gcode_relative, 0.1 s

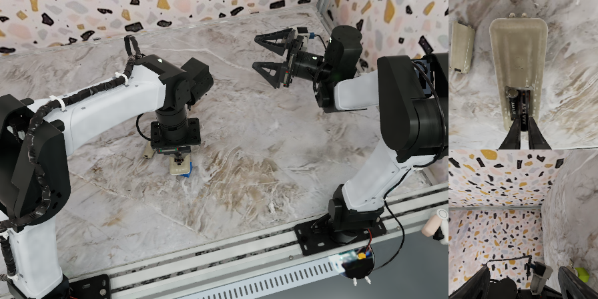R 387 -216 193, 60 80 -1, -2 -1 -100, 74. L 244 8 71, -2 1 -100, -14 -99 -1, 9. Camera -126 -4 698, 49 -12 -86, -25 -97 0

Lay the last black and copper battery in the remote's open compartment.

T1 G91 G1 X0.0 Y0.0 Z0.0 A0.0 B0.0 C0.0 S74.0
T2 G91 G1 X0.0 Y0.0 Z0.0 A0.0 B0.0 C0.0 S3.7
